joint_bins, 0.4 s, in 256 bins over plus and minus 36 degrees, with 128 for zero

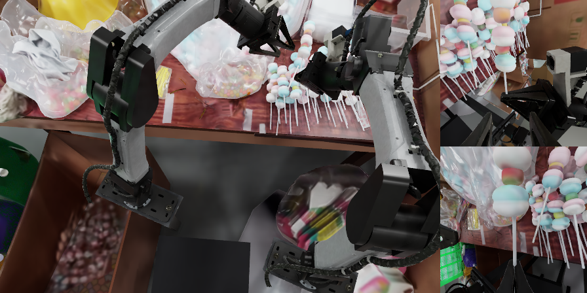R joints 15 100 84 -47 -33 19, 379 -35 181, 22 62 -75, 15 -79 -60, 3. L joints -11 108 98 -55 48 -29, 400 23 231, 14 -79 -60, 4 -60 80, 41. Camera -65 -25 814, 32 14 -94, 40 -92 0

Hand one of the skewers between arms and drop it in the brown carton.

128 127 126 130 127 130 2 127 128 126 132 127 125 110
